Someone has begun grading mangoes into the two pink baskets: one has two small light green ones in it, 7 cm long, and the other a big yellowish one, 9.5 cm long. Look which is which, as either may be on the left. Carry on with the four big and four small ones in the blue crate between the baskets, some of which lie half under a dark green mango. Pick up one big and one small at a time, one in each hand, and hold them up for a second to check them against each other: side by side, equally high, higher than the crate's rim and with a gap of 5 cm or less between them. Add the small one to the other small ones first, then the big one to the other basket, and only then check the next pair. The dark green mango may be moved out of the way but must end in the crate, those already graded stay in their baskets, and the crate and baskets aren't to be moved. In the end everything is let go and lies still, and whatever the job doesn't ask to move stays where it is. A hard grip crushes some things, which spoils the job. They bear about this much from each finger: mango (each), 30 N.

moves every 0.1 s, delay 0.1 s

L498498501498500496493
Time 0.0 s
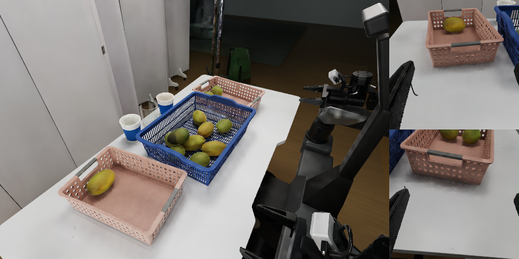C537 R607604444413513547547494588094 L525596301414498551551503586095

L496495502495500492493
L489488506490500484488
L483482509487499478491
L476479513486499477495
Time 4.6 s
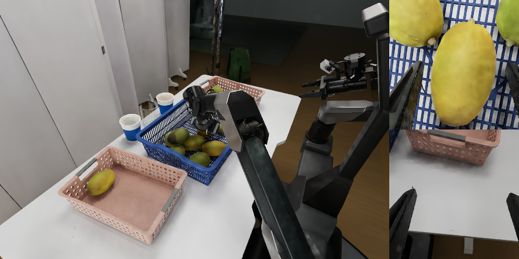C537 R605600445422545542545495589081 L511634421514580558591512461076

R466476513488495473500 L500502502500499500486
R451479508491488474500 L500498501500500500486
R443481507494484475500 L500498501501500500486
R437488499496480477500 L499499501501500500486
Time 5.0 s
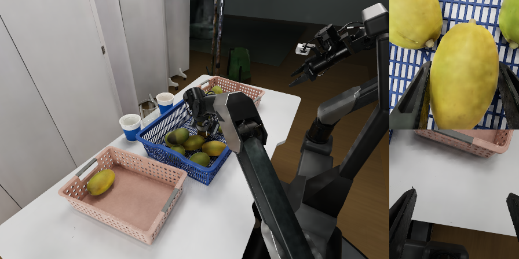C537 R589591449442578525530491595081 L511635422514580558592512462056

R436492494498479480500 L499500500500499500486
R436499487499478483500 L499490499500499500493
R436503484499479486500 L500482497500500500493
R438509479500479487500 L496463490502496501493
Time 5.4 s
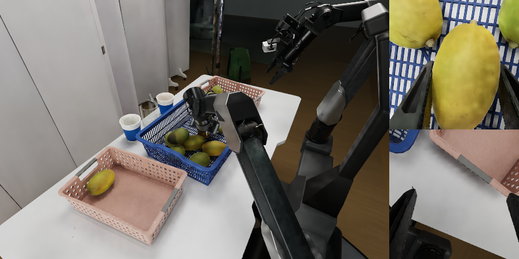C537 R565589445457590510500489599081 L512635421514582556592510462056

R439512476501480488500 L491444485505493503490
R442518472501481490500 L484432472508486506490
R444521469501481491500 L478433460509479507490
R452524468501482492500 L477443450508477507490
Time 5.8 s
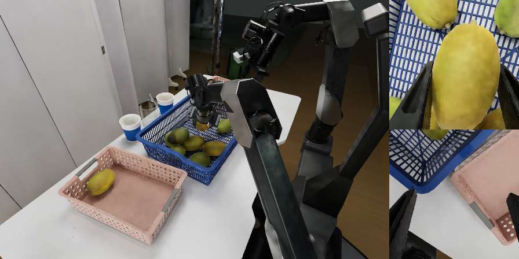C537 R546593437468595503476489596081 L508618414502579561596516475056

R457525468501484494500 L477449449508478507490
R470521474501488496500 L481461458507482506490
R478516479501491497500 L485469468505486505490
R487510487500494498500 L491480481504491503490
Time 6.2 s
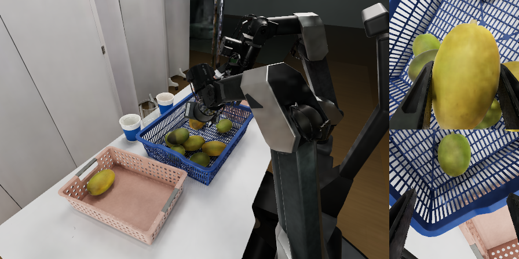C537 R532602426475597499457490590081 L501602396479574564597525504056

R491506491500496499500 L494486489503495502490
R496503496 L495491495502497501490
R498502498 L496493498
L497494499
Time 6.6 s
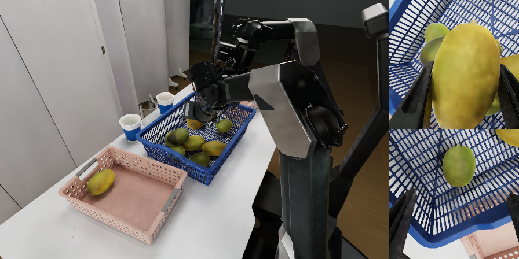C537 R529603423476597498453491588081 L499599392474573564596526510056

L497493500
L498493500
L498494500
L499497500
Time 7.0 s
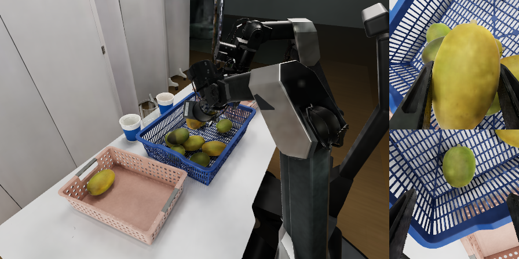C537 R529603423476597498453491588081 L499598392473572564596526511056

hold
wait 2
R500506500
R500513501
R501533504
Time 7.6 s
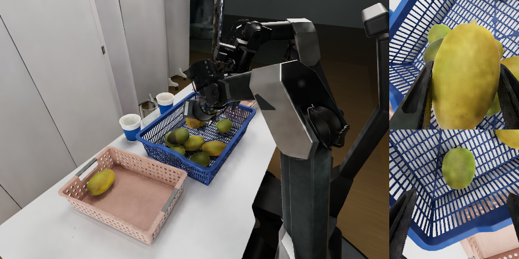C537 R528606423476597498452491587081 L499598392473572564596526511056

R500548507
R503556508501500499500
R505556508
R506545506
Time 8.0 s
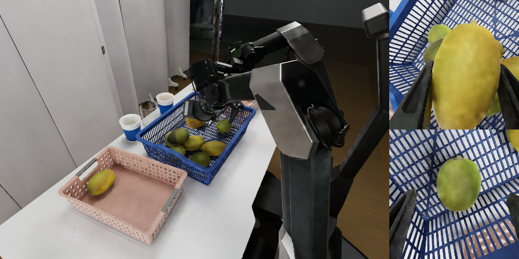C537 R527625425475597498452489587081 L498598392473572564596526511056

R505534505
R503522504501501499493
R503516503501501499493
R502508502500501500486
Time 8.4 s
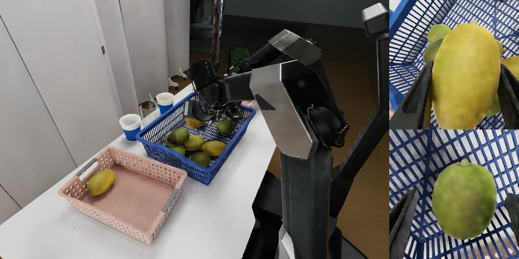C537 R528634426476597499452489587076 L499598392473572564596526511056

R502503502500501500486
R501501502500500500486
R501500502500500500486
R501500501500501499486
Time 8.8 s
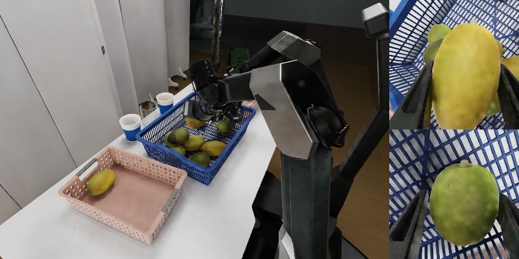C537 R528635426475597499452488587056 L499598392473572564596526511056

R501500500500501499486
R501492500500500499493
R500484499500500500493
R493467494497503505493
